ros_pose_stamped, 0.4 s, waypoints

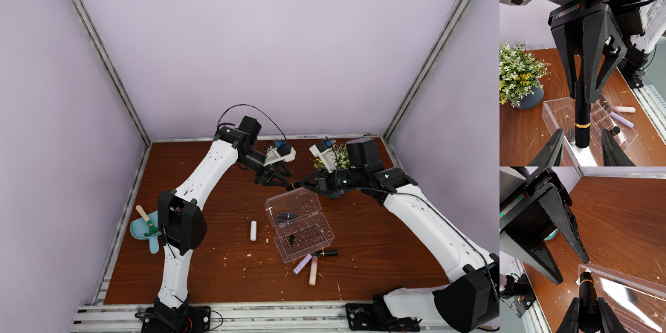R 316 -87 254, 34 77 -54, 62 -61 -49, 17. L 329 -36 251, -27 -84 -46, -96 26 8, 37. Camera -115 67 868, 63 1 -78, -1 -100 -2
right_pose: {position: {x: 0.3161, y: -0.0870, z: 0.2541}, orientation: {x: -0.845, y: -0.231, z: -0.304, w: 0.373}}
right_gripper: {position: 0.0175}
left_pose: {position: {x: 0.3294, y: -0.0363, z: 0.2512}, orientation: {x: 0.536, y: -0.667, z: 0.286, w: 0.432}}
left_gripper: {position: 0.0372}

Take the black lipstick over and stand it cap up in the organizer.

right_pose: {position: {x: 0.2870, y: -0.1372, z: 0.2529}, orientation: {x: -0.889, y: -0.253, z: -0.251, w: 0.288}}
right_gripper: {position: 0.0000}
left_pose: {position: {x: 0.3372, y: -0.0050, z: 0.2466}, orientation: {x: 0.534, y: -0.666, z: 0.284, w: 0.437}}
left_gripper: {position: 0.0383}
